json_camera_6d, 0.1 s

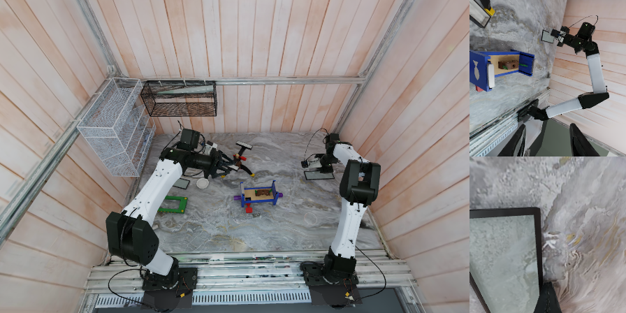R 449 69 1057, 0 44 90, -5 -90 44, 0. L -19 40 748, 87 19 46, 45 -71 -54, 44. Camera 880, 0 -63 -78
{"right": {"position": [0.449, 0.069, 1.057], "rotation": [-0.999, 0.041, -0.019, -0.045, -0.897, 0.439], "gripper": 0.000}, "left": {"position": [-0.019, 0.040, 0.748], "rotation": [-0.226, -0.677, 0.701, 0.445, -0.712, -0.543], "gripper": 0.044}}

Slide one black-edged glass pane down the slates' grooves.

{"right": {"position": [0.447, 0.072, 1.058], "rotation": [-0.999, 0.042, -0.019, -0.046, -0.891, 0.452], "gripper": 0.000}, "left": {"position": [-0.019, 0.040, 0.748], "rotation": [-0.227, -0.677, 0.700, 0.445, -0.711, -0.544], "gripper": 0.044}}
